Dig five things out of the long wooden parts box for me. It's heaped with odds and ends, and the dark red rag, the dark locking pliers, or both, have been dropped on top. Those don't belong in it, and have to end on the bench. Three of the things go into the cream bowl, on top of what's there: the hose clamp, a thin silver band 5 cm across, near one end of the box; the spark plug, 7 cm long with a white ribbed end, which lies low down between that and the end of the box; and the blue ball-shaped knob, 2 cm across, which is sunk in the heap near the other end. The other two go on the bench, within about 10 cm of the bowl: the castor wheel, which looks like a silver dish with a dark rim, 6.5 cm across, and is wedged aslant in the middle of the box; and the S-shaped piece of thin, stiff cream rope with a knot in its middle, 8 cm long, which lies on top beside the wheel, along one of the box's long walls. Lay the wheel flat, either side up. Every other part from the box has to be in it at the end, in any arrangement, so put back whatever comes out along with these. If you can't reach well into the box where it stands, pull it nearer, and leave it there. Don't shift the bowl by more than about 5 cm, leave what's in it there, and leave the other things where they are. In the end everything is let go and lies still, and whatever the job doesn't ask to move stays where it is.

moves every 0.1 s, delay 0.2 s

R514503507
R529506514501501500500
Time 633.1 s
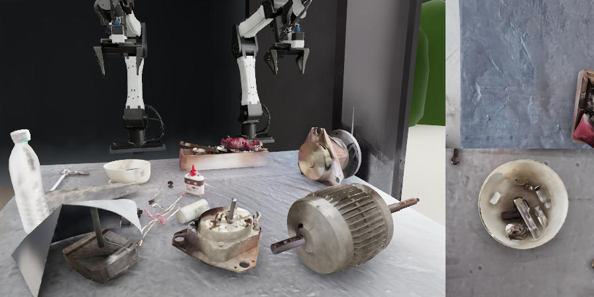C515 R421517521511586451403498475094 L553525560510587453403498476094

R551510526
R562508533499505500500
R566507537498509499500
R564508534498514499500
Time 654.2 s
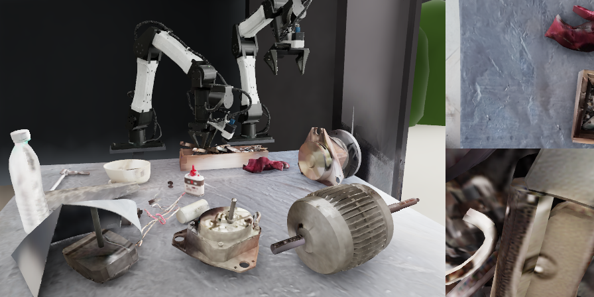C515 R484583546501600497461497408050 L553525560510587453403498476094

hold
R499500500500500501469
R499500500500500501469
R500500501501500500478
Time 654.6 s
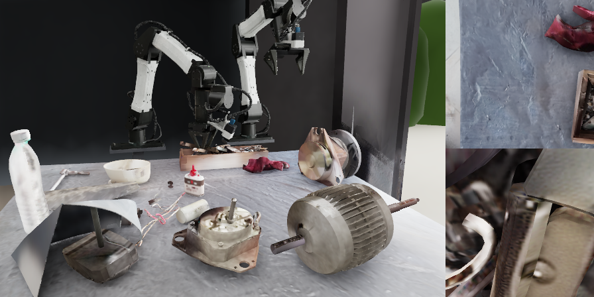C515 R484583545500600496461496408041 L553525560510587453403498476094

R500500501501500500478
R500500501501500500478
R500494501
R500487501
R500475501
R500463502
R501455501
R502452500
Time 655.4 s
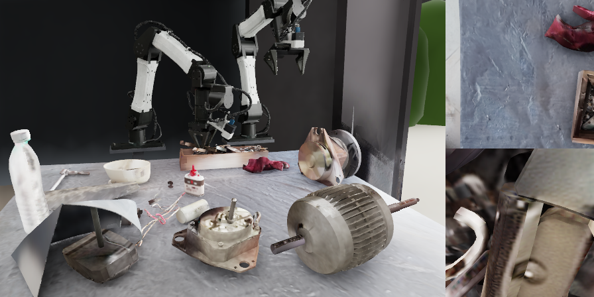C515 R483581546499600497461497408041 L553525560510587453403498476094

R500461501
R498470503
R498476503
R499477502
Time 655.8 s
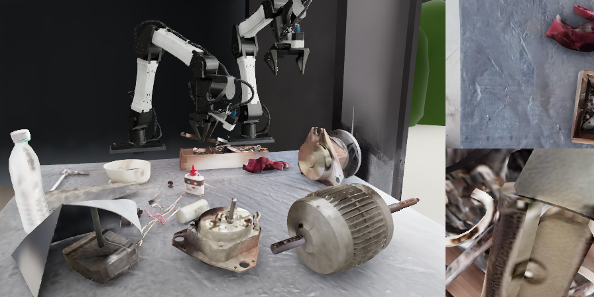C515 R484575545498600498461497408041 L553525560510587453403498476094

R501477500498500496490
R502477500498500496490
R503478500498500496490
R502482500498500496490
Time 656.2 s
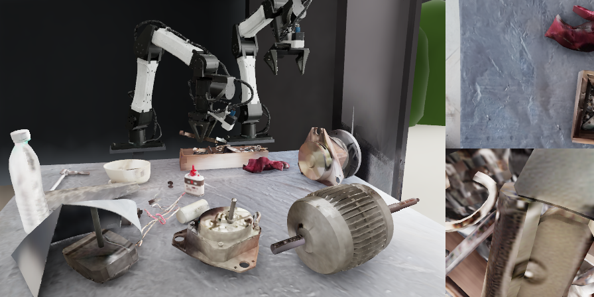C515 R483574546497600499461497408041 L553525560510587453403498476094

R501488500499500497490
R500496500
hold
R502502499
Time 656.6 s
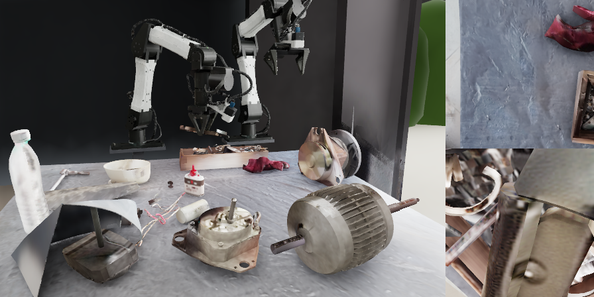C515 R483569546500600497461497408041 L553525560510587453403498476094

R502502499
R502502499
R502502499
R502502499
R502502499
R501502499
R501502499
R501502499
R506501484500502500490
R511500469500505500490
R519499446500510500490
R519501432501513502490
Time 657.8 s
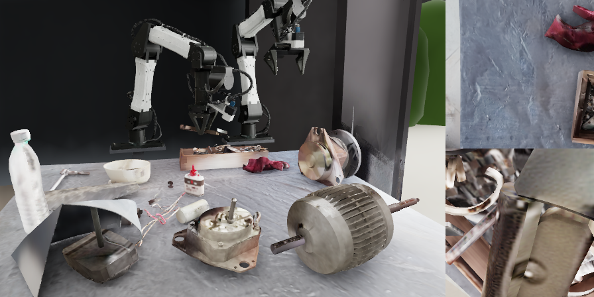C515 R486567543502600496460497408041 L553525560510587453403498476094

R518503426502514504490
R516505427503515504490
R511522437504517505490
R507539447505519505490
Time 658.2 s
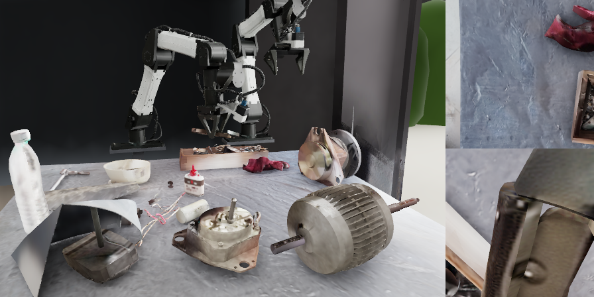C515 R497565515506600492447496415041 L553525560510587453403498476094

R497559473507518507490
R492571492508515508490
R490563504507511507490
R497554499502508503490
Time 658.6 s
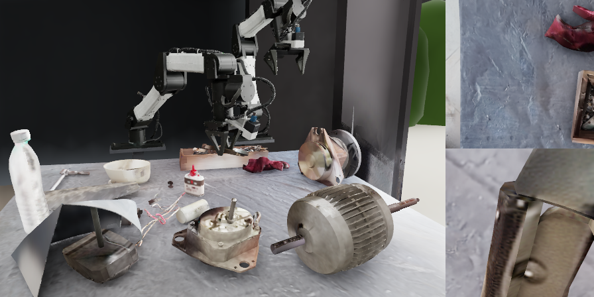C515 R499579501502600495436497423041 L553525560510587453403498476094

R502543494499506500490
R503537494498505499490
R501527496499504500490
R499521498500504501490
